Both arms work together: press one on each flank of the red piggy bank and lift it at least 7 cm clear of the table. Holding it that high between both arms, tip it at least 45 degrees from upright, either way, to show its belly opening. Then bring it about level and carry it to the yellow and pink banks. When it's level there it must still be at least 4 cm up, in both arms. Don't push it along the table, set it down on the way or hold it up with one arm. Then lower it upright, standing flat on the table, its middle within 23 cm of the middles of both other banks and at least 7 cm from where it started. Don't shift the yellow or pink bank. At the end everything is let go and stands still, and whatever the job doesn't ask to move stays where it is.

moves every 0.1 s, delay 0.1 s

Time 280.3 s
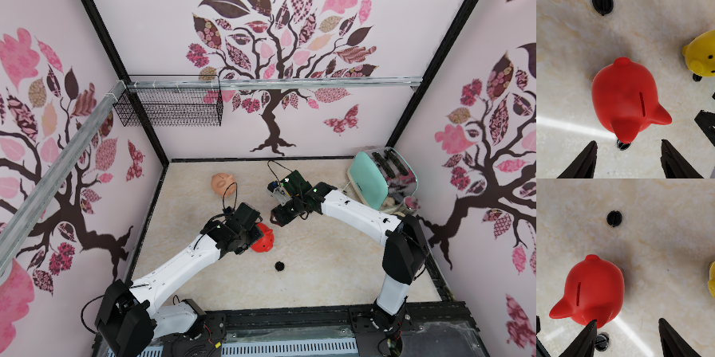C550 R505689360456588518571521568058 L484691341527588539578456544059

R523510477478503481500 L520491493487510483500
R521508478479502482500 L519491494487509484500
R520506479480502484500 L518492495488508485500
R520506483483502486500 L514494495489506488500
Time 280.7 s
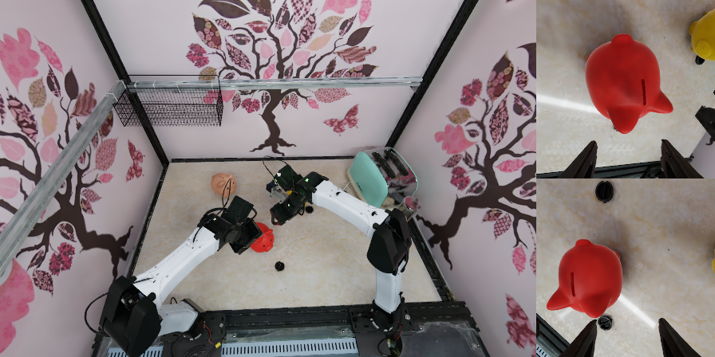C550 R507690358468595505575522563058 L486691340539589524575454548059

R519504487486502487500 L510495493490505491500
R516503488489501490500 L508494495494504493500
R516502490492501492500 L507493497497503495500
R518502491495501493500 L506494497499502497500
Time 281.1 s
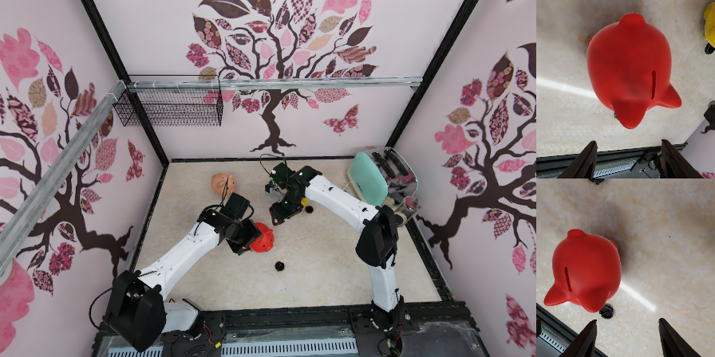C550 R508691357475597498577522560058 L486692337543589515573455551059

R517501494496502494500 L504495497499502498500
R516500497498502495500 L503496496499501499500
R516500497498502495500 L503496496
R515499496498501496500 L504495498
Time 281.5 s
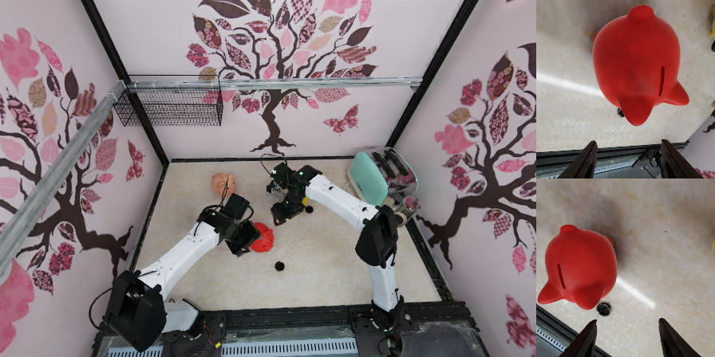C550 R509691358477597498578520560058 L485693336542590513574458552059

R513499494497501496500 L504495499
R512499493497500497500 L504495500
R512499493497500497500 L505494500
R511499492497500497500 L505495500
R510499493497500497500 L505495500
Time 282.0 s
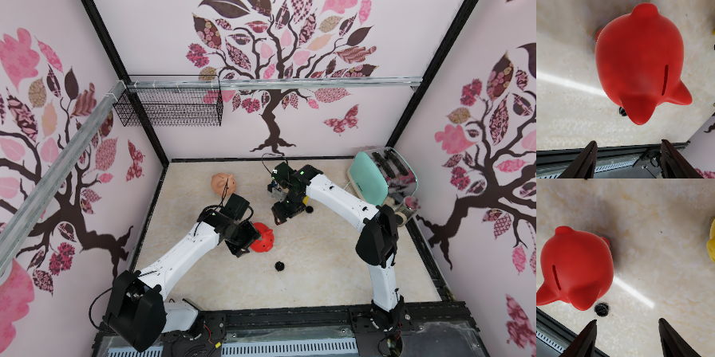C550 R510691358477597498579519559058 L485693336542590513574458552059

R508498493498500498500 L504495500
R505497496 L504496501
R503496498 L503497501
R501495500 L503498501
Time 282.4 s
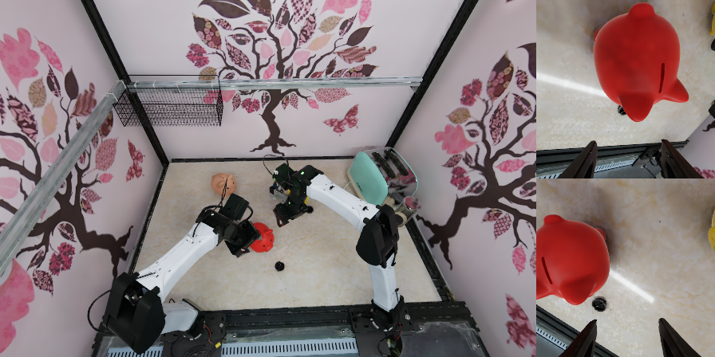C550 R513692357480598495579519558058 L485692335543589513574457552059

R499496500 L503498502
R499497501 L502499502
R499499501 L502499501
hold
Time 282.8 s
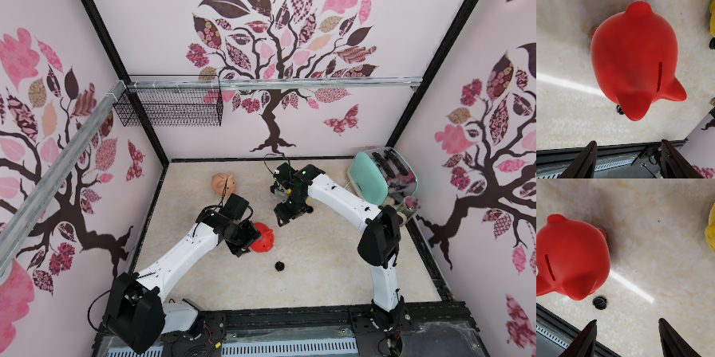C550 R513691357479598496579519558058 L486692336544589513573456551059

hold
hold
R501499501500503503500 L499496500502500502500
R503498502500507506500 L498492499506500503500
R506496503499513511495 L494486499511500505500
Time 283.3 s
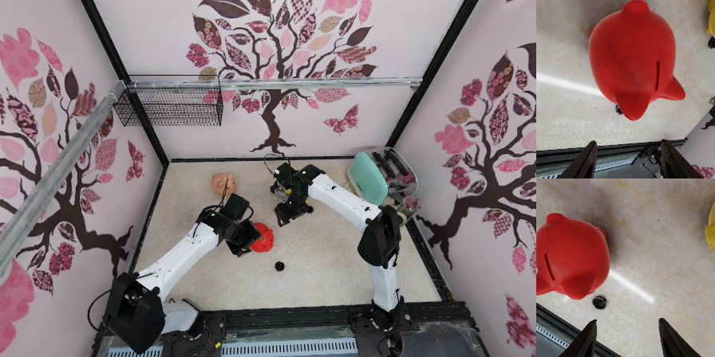C550 R514691356479598496580519557058 L486691335544589514574455550059

R505494505500517517495 L491482499515500507500
R502493507500520520495 L486484500516499509500
R498493508500521522500 L483489500516498510500
R493494510500521524500 L480495500516497512500
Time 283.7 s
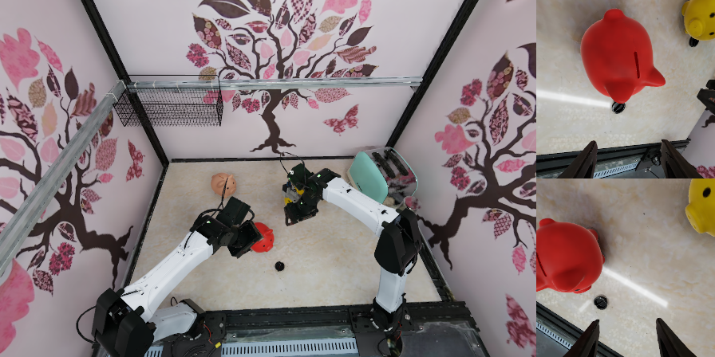C550 R520690356467594501586530542052 L486684334542586528577450541059

R491496510500521525500 L478499499517497513500
R490498511500521525500 L477500501518497513500
R489497512500521525500 L477501503518497512500
R488497513501521526500 L476503505519497513500
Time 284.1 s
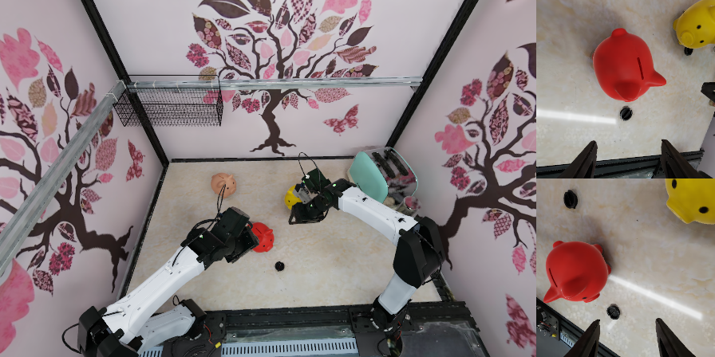C550 R522692357451587509586546523052 L481683331534585541581451533059

R487496514501521526500 L476504506520498513500
R487497514502521526494 L475507506520498514500
R485496514502521527494 L475507507521498514500
R485497514502521527500 L475510508521497514500
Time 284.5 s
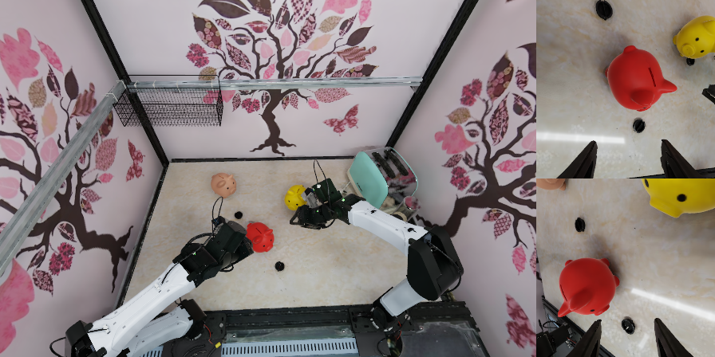C550 R523696357439577520579561504047 L475686330526579555586455525059

R485497514502521528500 L474511509521497515500
R483496515503521528500 L474513510521497515500
R482496514504521528500 L474514511521496515500
R480495514505520528500 L476516512521496516500
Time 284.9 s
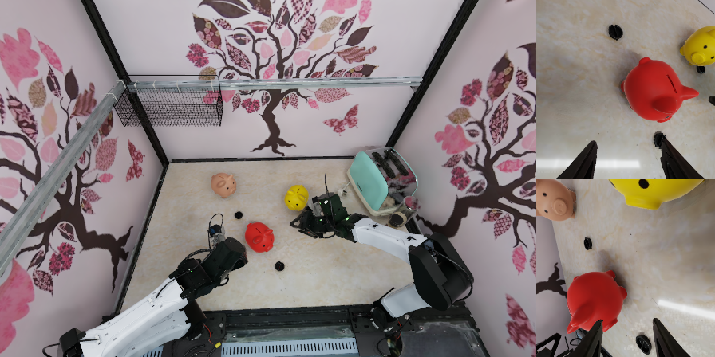C550 R522702357431565533565575487047 L468692329518572567591461517059

R479495512506521528500 L477517513521496516500
R478496511506521529500 L479517515522495517500
R479499510505520527500 L482517517521495516500
R483495511504516523500 L487508516518495512500
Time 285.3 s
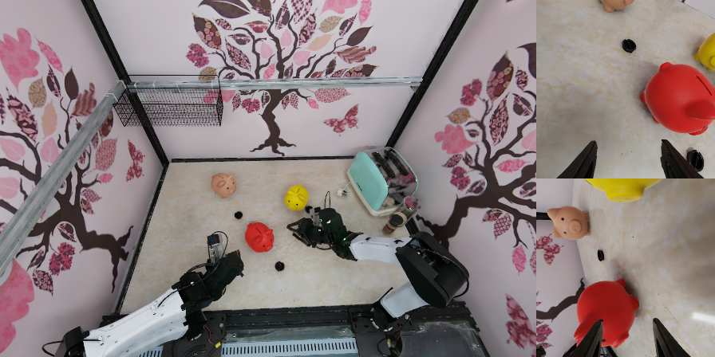C550 R518708355427551546545586477047 L463702331508562578595473512059

R485488511505514521500 L491503517516495510500
R486485510506513520500 L495500517514496509500
R487491505505511517500 L496503515512496510500
R489497502503510514500 L496503513511496509500
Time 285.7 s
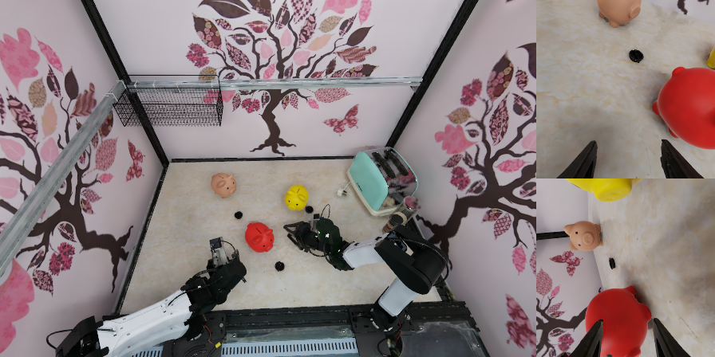C550 R514708356426539555530592474047 L461706334501554584597480512059

R493494504503507511500 L497498510510497506500
R494493504503506510500 L497496509509497505500
R495495502503506510500 L497497509508497505500
R494500498502505509500 L498499510507496506500
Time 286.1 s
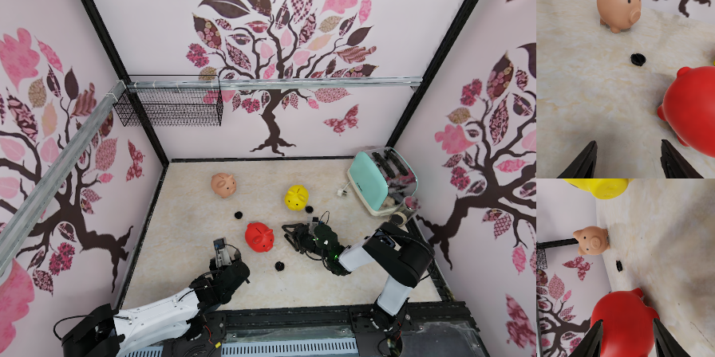C550 R512708357427532561521594475047 L462706336498549587598483512059

R494503496501505508500 L497503509507496507500
R495500498502504508500 L496501508506497506500
R496497500502504507500 L496497506506497504500
R498497501502503505500 L496493505506497502500
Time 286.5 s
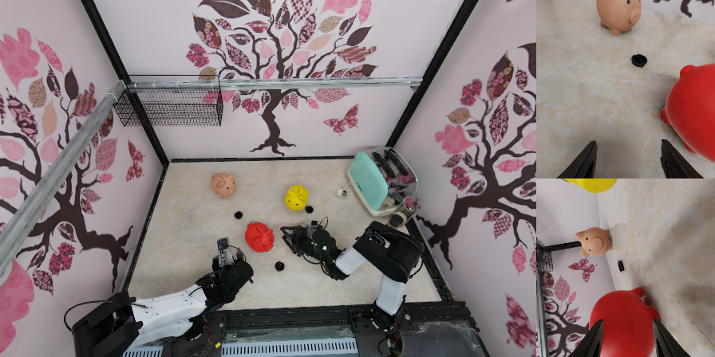C550 R511709356428530563516595474047 L463709338495547588598487512059

R498497500501502504500 L494495503504497503500
R499499499501501503500 L494497502503497504500
R498500499 L494498502503498504500
R498500499 L495499501502498504500
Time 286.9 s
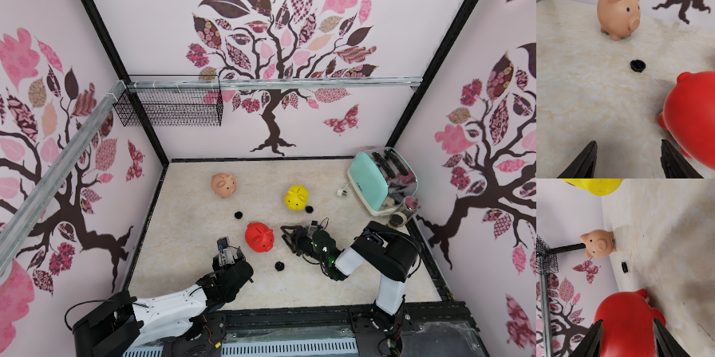C550 R511708356428528564514596475047 L463708338494545589598487513059

L496499501501499502500
L497500500
hold
hold
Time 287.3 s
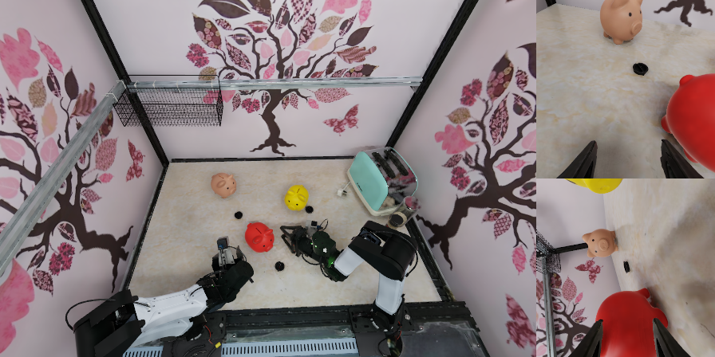C550 R510708356428526565512596475047 L462708339492544590598489514059

R500502499
R501502499
hold
hold
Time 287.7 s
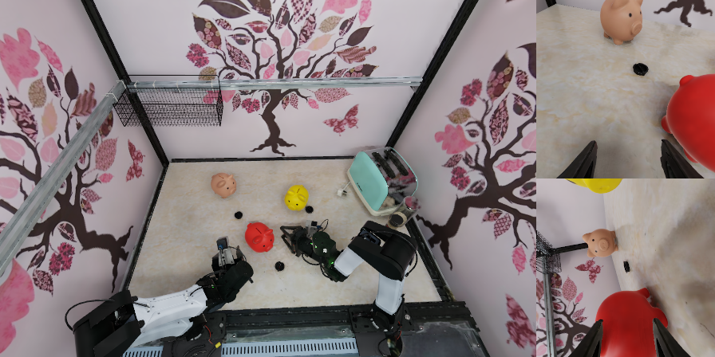C550 R511708356428526564513596475047 L462707339492544590598489514059

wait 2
R494503511500501499500 L496507508499498501500
R489506520500503499500 L491512517499497502500
R489504521 L493510516
R488504521500504499500 L500508517499499500500
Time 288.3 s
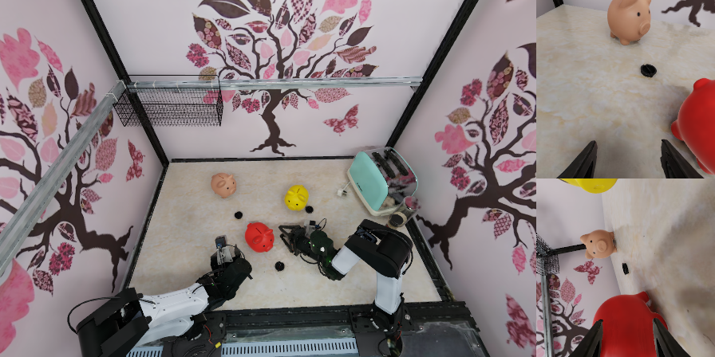C550 R508710359429526565512596475047 L457712341485546588598495520059

R489504518500505498500 L508501519501499497500
R488505519500505498500 L507502521501498497500
R489506517500505498500 L509499521502498496500
R493505512499504498500 L510494518503499495500
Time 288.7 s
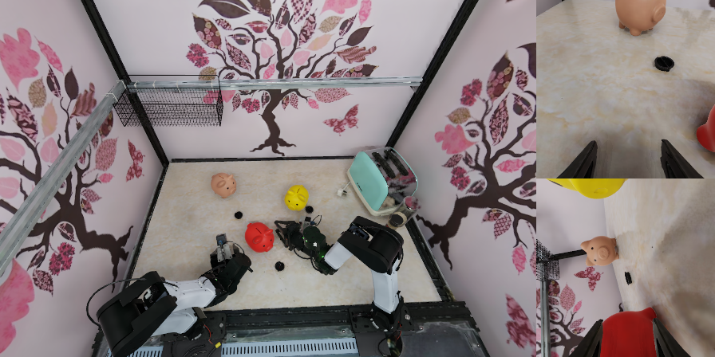C550 R504711364431526568512596476047 L456715345481547586597498523059

R493504509499503498500 L511493517504500495500
R493503508 L511495515503501496500
R491503508 L510497515502501496500
R491504507 L511497515502501496500
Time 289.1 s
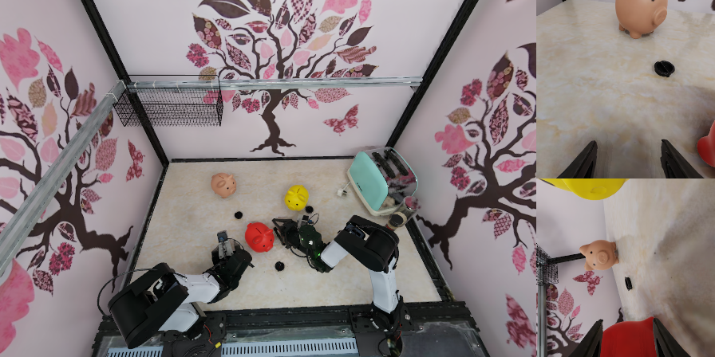C550 R503711367433526569512596476047 L457716347480547586597498524059

R491504507 L511496516502500496500
R492503506 L510496514502501496500
R494502505 L509496512502501496500
R497502503 L508496509502501496500
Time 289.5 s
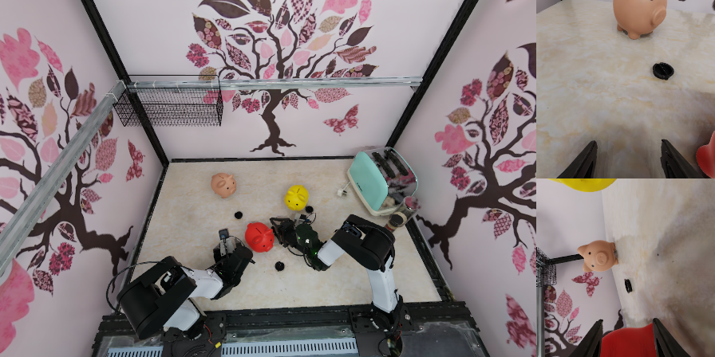C550 R501712368433527570513596475047 L457716350480547586597497524059

R498502503 L508496507502501497500
R498502503 L507496507502501497500
R498502503 L507496507502501497500
R498501502 L507496506501501497500
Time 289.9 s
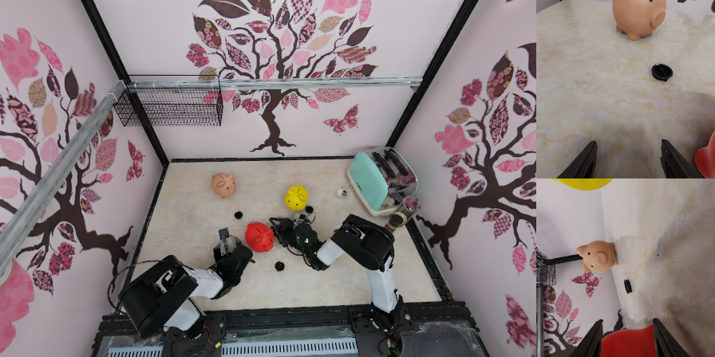C550 R500712368433527570513596475047 L458716350481546587597496524059

L506496505
L504497504
hold
hold
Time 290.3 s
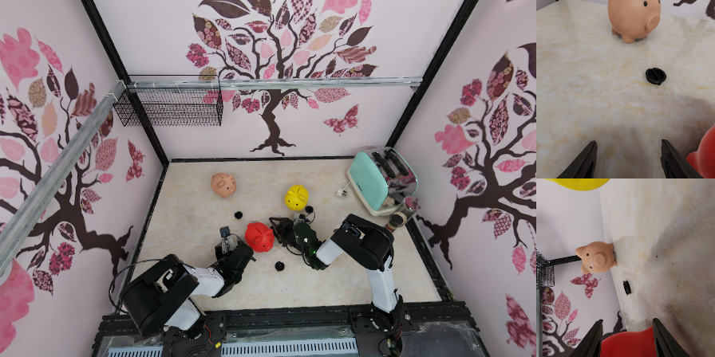C550 R500713369434528570513596474047 L459715352482546587597494523059

hold
hold
R491498492500495501500 L511498503502505497500
R484497486499490503500 L520497505503509495500
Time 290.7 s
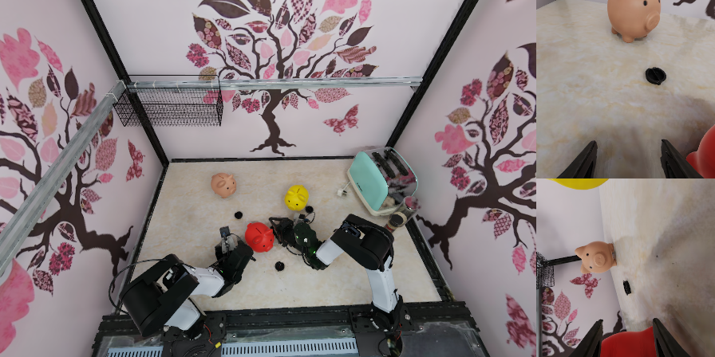C550 R500713368434528569513596474047 L460715352483546587597493522059

R483497485499490503500 L521497505503509495500
R483496485499489503500 L520495504503508495500
R485495486500490503500 L518492504503507494500
R485494486500490503500 L517491504503506494500
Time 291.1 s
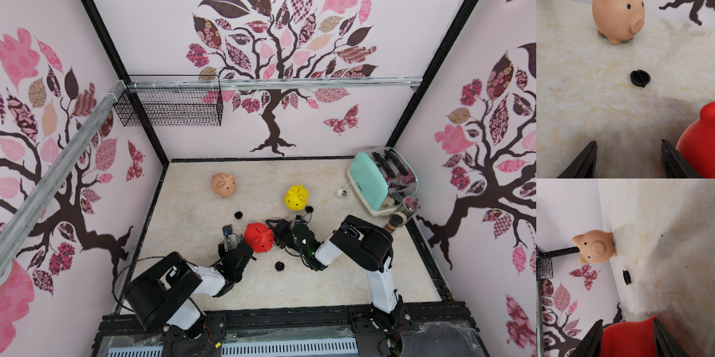C550 R497712366430528565514596474047 L464714353490545589598489517059

R483493484500489504500 L519490504504506493500
R482492484501489504500 L520489505504506493500
R481490483501488504500 L521488505504507492500
R484490486501490504500 L518491504503506494500
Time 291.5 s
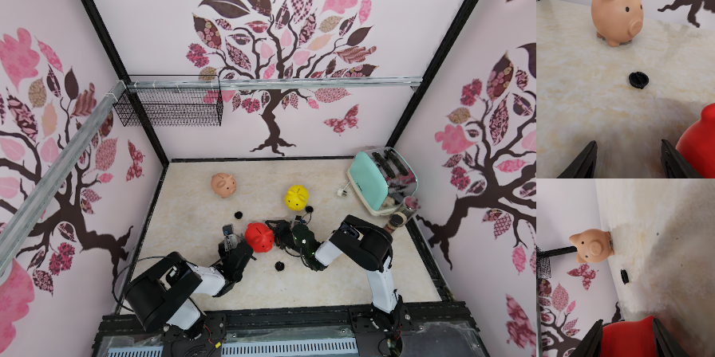C550 R496713365429528564514595474047 L464714354490544589598488517059

R486490488501492504500 L516493503503505495500
R488491491501493504500 L513495502502505496500
R489491491501493504500 L513495502502504496500
R488491491501493504500 L513495502502504496500
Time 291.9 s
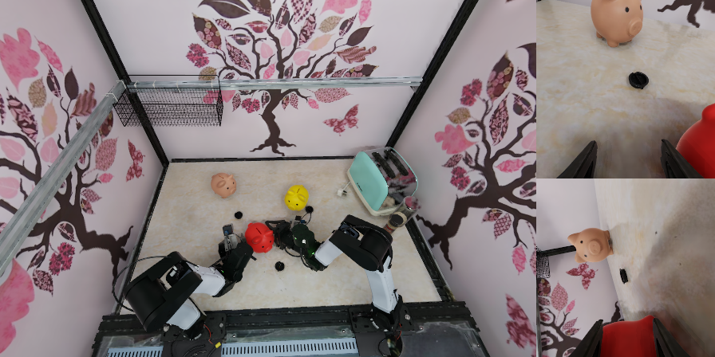C550 R496713365429529564515595474047 L464714354490544589598488517059

R488491491502493504500 L513495502502504496500
R489491491502493504500 L513495502502504496500
R488490491501493504500 L513495502502504496500
R488491491501493504500 L513495502502504496500
R489491491501493504500 L513495502502504496500
R489491492502494504500 L512495501502504496500
R490491492502494503500 L512495501501504496500
R490491493501494503500 L512495501501504496500
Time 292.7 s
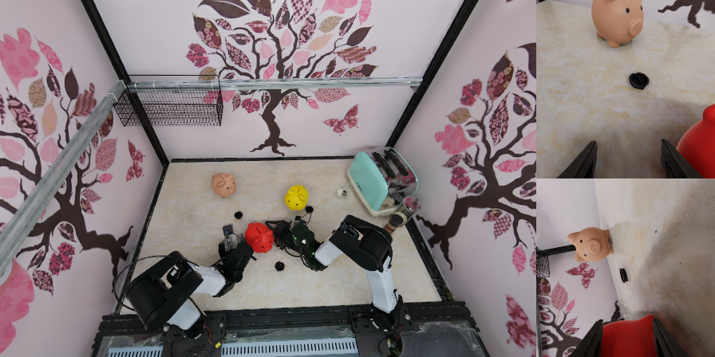C550 R496713365428528564514595474047 L464714354490543590598489517059

R490491493501494503500 L512495501501505496500
R490491493501494503500 L512495502501505495500
R490491493501494503500 L512495501501505495500
R490491493501495503500 L512495501501504495500
R490491493501495503500 L512495501501504495500
R490491493501495503500 L512495501501504495500
R490491493501495503500 L512495501501505495500
R490491493501495503500 L512495501501505495500
R483482486501491504500 L521485503502506493500
R475472480501488505500 L530474505503509490500
R475461481501488504500 L529465504503509491500
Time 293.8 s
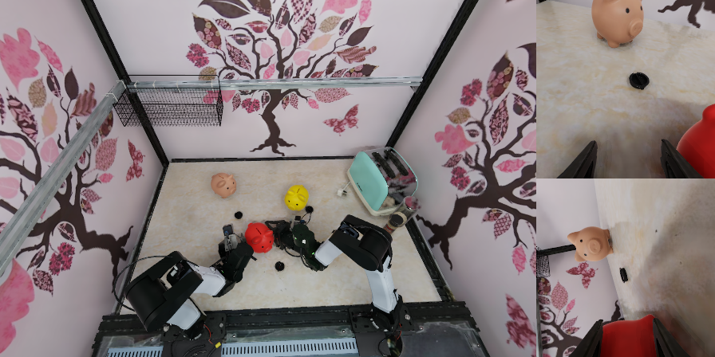C550 R496713365428529563515595473047 L464713353490544589598490517059

R476450483501488504500 L529458503503509491500
R479444484501489504500 L529451504503509491500
R481443485501490504500 L529450504502511491500
R483441485501491504500 L530447506501512491500
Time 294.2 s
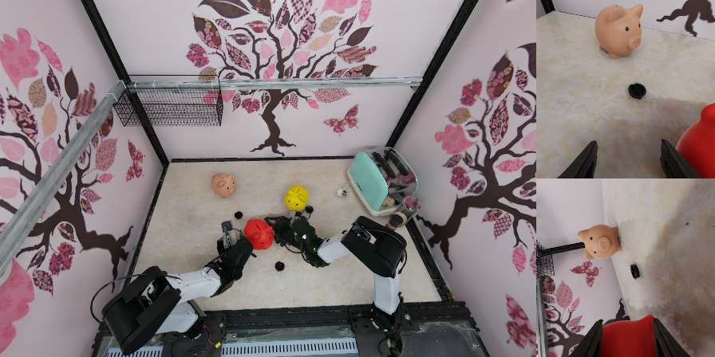C550 R496703365428529563515595473047 L464703354488542590598489518058

R484440485500491504500 L530446507500513491500
R486443486498492503500 L532449507498514489500
R487450485496492502500 L535456506496515488500
R487464481491491499500 L536473504491515486500
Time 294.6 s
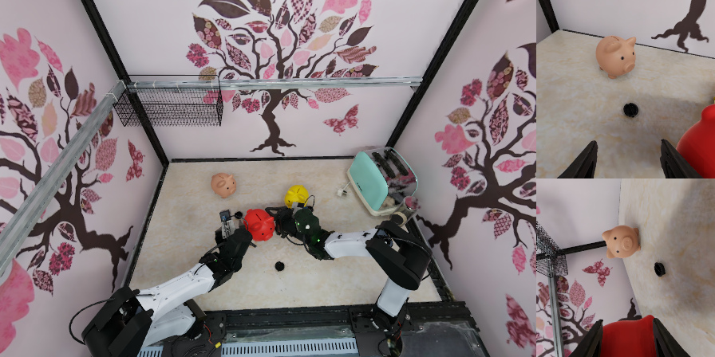C550 R497688367429528565513595473047 L464687356489541590598488517058

R487476479488491498500 L537487502487516485500
R486484478485491497500 L538498500484516483500
R486489477483491497500 L539504498482515482500
R487492477481491497500 L540505497481515481500
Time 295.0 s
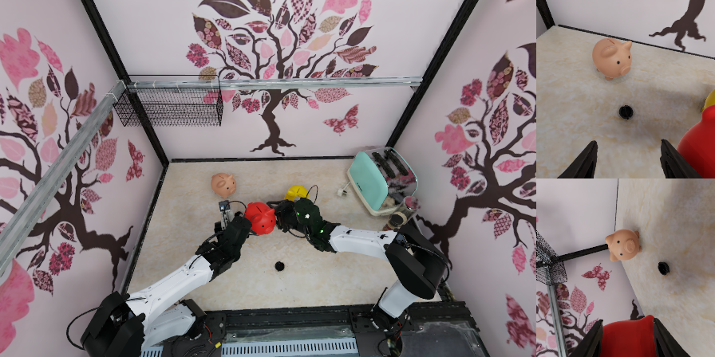C550 R498685368433540563518591461047 L465685358491552585598487518058

R487492477480491497500 L540503496481515479500
R487495478479491497500 L541501496481515478500
R487499478478491497500 L541500495481514478500
R486500478477492498500 L541500494480514478500
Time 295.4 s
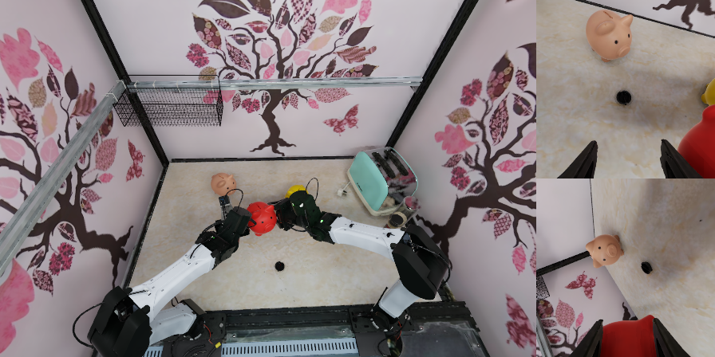C550 R500686368438556555524580445047 L467687358497567575597483519058

R485501478476492498500 L540501493479513478500
R485501478476492498500 L540500492479513478500
R486499478476493499500 L540499492480512477500
R486498477476493499500 L541498491480512477500
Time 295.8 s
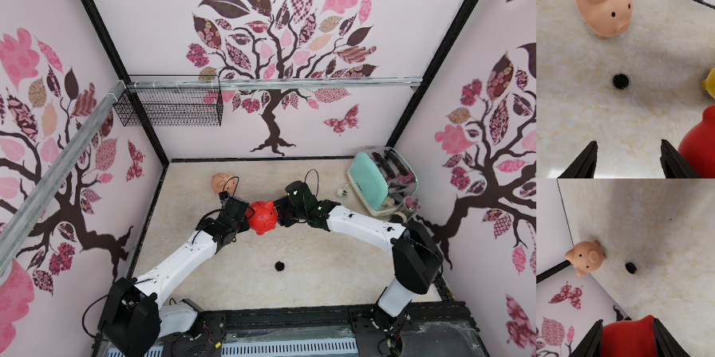C550 R501688367443569544529567432047 L468689358502579561596481521058

R486498477476494499500 L540497491480512477500
R485497477476494500500 L540496490480511477500
R485497477476495500500 L539495490481511477500
R484497476476495501500 L539494489481511477500
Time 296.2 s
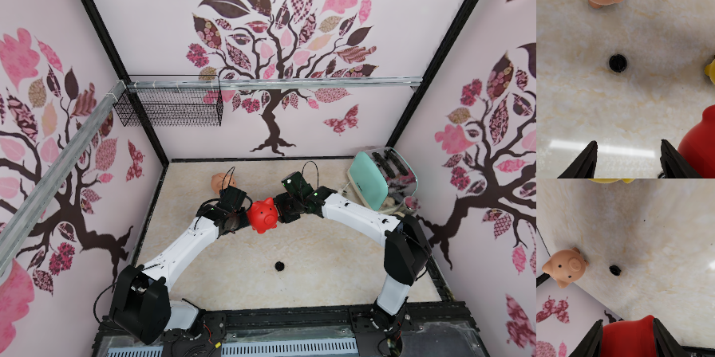C550 R503689367450581530533550420047 L469691357510589545594477525058

R484496477476495501500 L538494489481510477500
R483495478477496502500 L538493489482510477500
R482494478478496503500 L537492490483509477500
R483494481482497503500 L534492489485508480500
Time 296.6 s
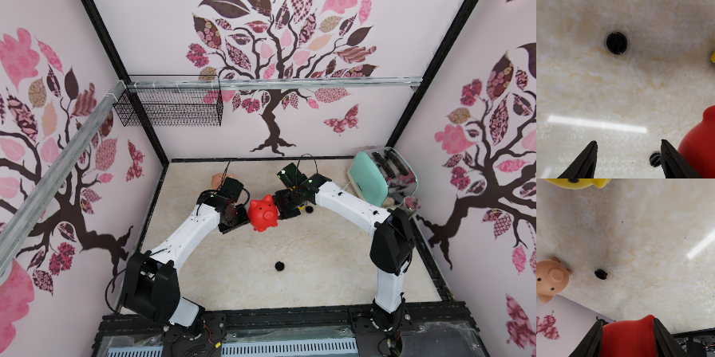C550 R504690366457589513535530411047 L471693356518595526592475530058

R483494485485498504500 L531492489487507482500
R482494485489498506500 L529491489491507483500
R484495486492498506500 L526491489494506485500
R486496487495498506500 L524491488495506487500
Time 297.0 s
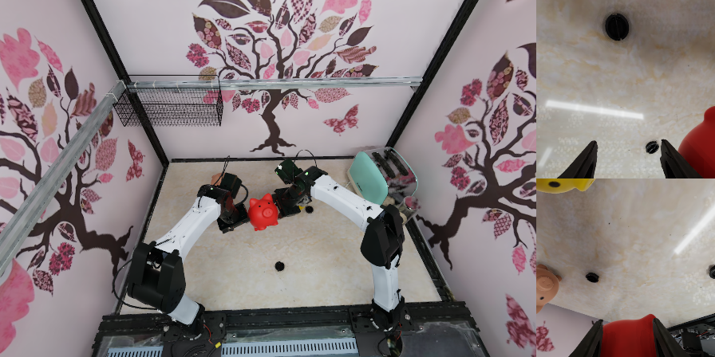C550 R504690364459591505535520409047 L471693355522596517591474532058

R488496489497499505500 L521491488496505489500
R488496490498499505500 L520490490497505490500
R488496491498499505500 L520490491497505490500
R488496491498499505500 L520490491497505490500
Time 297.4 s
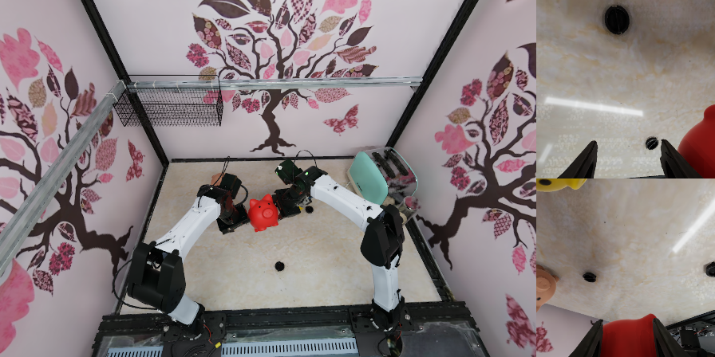C550 R504690364459591504535520409047 L472693354522596515591474533058

R488497491498499505500 L520491492498505490500
R488497491498499505500 L520491492498505490500
R488497491498499505500 L520491492498505490500
R488497491498499505500 L520492492498505490500
R488497491498499505500 L520492492498505490500
R488497491498499505500 L520491493498505490500
R488497491498499505500 L520491493498505490500
R488497491498499505500 L520491493498505490500
R488497492498499505500 L520491493498505490500
R488496492498499505500 L520491493498505490500
R488496492498499505500 L520492493498505490500
R500500500500500500500 L500500500500500500500
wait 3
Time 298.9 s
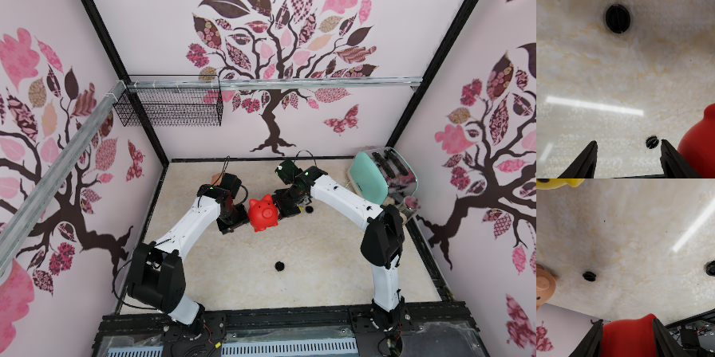C550 R504690364459591504535520409047 L471693354522596515591474533058

L502500499
R492496496502498504500 L510495501503502496500
R484492493504497507500 L518490502506504492500
R477489490506495510500 L526486504509506489500
R470483487507494514500 L535481505511507485500
R470478490513494516500 L534479508517507488500
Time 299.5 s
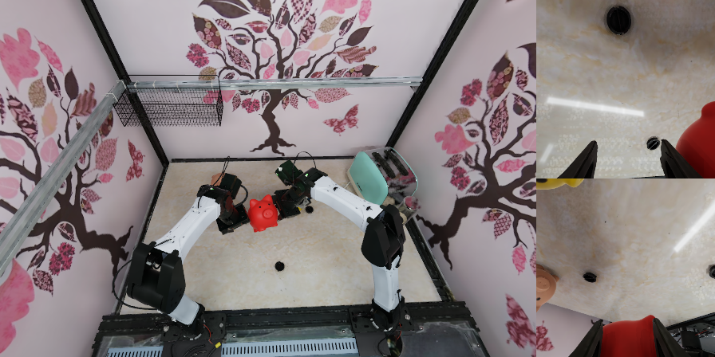C550 R504691364457590505535522409047 L471693353521596516591474532058

R469475494519494517500 L532478512523506490500
R468473497523495518500 L530478515527506492500
R467471501526495519500 L529477518529505492500
R466469505528497520500 L529475522530506493500
